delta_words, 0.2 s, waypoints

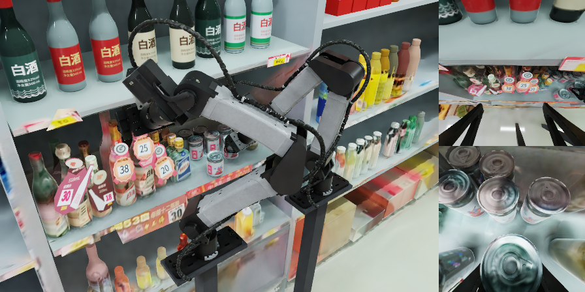R 41 726 1137, -45 76 46, 71 -1 71, 51. L -194 452 818, -51 54 67, 80 1 60, 93. Camera 777, 0 54 84, 100 0 0

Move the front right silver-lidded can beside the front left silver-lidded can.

R left 3 up 25 near 19 tipaway 2 ccw 1 tipleft 4 close 13
